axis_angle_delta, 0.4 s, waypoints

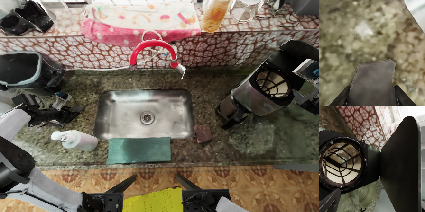R 360 -446 406, 82 -18 -54, 44 -42 80, 94. L 433 442 15, 45 -28 -85, -49 -87 2, 66. Camera 172 -26 679, 39 -2 -92, -3 -100 1

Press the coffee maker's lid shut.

right position: -4.8 2.6 -8.6; rotation: -0.44 0.89 0.15 17.2; gripper: 9.4
left position: -0.1 -0.4 0.2; rotation: 0.29 -0.34 -0.89 1.0; gripper: 6.0
